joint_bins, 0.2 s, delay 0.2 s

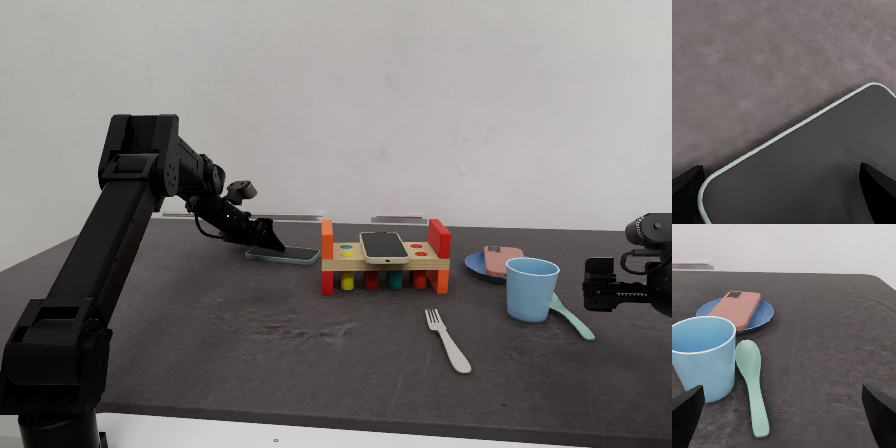R joints 0 0 1 -13 2 -1, 235 -309 119, 97 -4 -22, -4 -100 3, 88. L joints 5 152 128 -36 41 35, 609 251 19, 45 -62 -64, -70 -69 18, 87. Camera -355 3 346, 96 10 -27, 10 -99 0

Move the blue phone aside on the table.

128 128 128 128 128 128 255 130 122 117 122 134 144 255
